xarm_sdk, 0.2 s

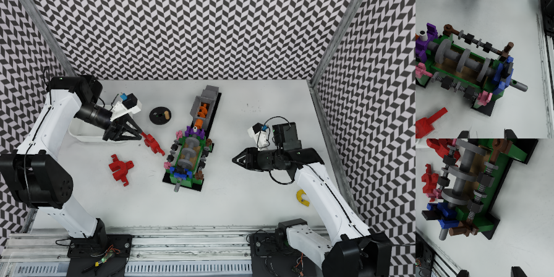R 232 -153 163, 28 70 -66, 20 -71 -67, 29. L 289 169 241, -9 -78 -62, -96 -9 26, 24. Camera -119 -39 880, 52 -1 -85, -1 -100 1
right.set_servo_cartesian([231.9, -153.5, 163.3, -134.3, -20.2, -3.5])
right.set_gripper_position(231)
left.set_servo_cartesian([288.6, 168.8, 241.2, 157.2, -48.0, -67.3])
left.set_gripper_position(196)

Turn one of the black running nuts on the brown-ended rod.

right.set_servo_cartesian([233.3, -137.5, 151.3, -118.3, -13.9, -7.5])
right.set_gripper_position(234)
left.set_servo_cartesian([279.5, 168.8, 242.1, 153.1, -46.7, -64.4])
left.set_gripper_position(203)
